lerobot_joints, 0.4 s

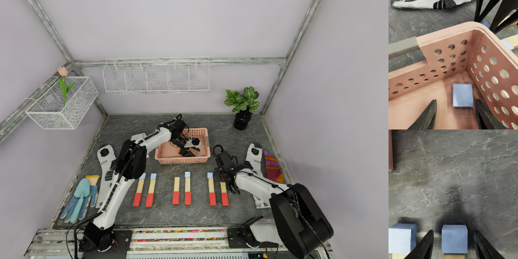R joints 24 81 35 -21 9 23, 273 -212 20, 41 1 -91, -1 -100 -2, 52. L joints -30 149 125 -52 53 76, 398 -82 31, -28 -76 -58, -93 37 -3, 50. Camera -50 -63 790, 64 -1 -77, -2 -100 0
{"right_j1.pos": 24.0, "right_j2.pos": 81.4, "right_j3.pos": 35.5, "right_j4.pos": -21.2, "right_j5.pos": 9.0, "right_j6.pos": 22.5, "right_grip.pos": 55, "left_j1.pos": -30.1, "left_j2.pos": 149.3, "left_j3.pos": 125.3, "left_j4.pos": -51.8, "left_j5.pos": 53.4, "left_j6.pos": 75.9, "left_grip.pos": 53}

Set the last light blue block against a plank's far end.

{"right_j1.pos": 23.8, "right_j2.pos": 81.9, "right_j3.pos": 35.4, "right_j4.pos": -20.8, "right_j5.pos": 9.3, "right_j6.pos": 22.2, "right_grip.pos": 55, "left_j1.pos": -30.6, "left_j2.pos": 150.7, "left_j3.pos": 125.5, "left_j4.pos": -52.4, "left_j5.pos": 54.8, "left_j6.pos": 75.4, "left_grip.pos": 53}
